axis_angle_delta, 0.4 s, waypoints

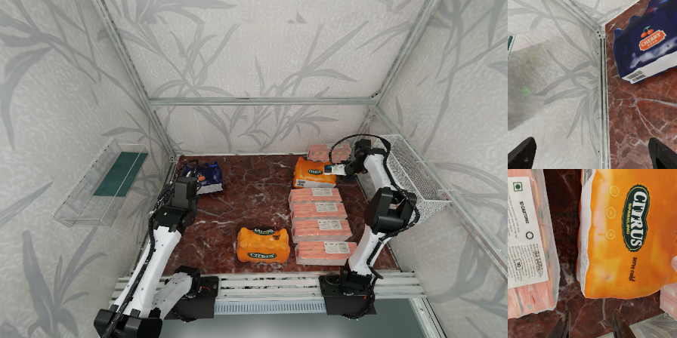R 436 -353 157, 29 21 -93, 96 -9 28, 34. L 284 356 275, 70 49 -52, 1 -73 -69, 92. Camera -116 57 901, 64 0 -77, -1 -100 -1

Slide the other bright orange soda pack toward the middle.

right position: 8.3 -6.7 -4.4; rotation: -0.92 -0.25 0.31 14.3; gripper: 3.3
left position: 0.0 0.0 0.0; gripper: 9.3
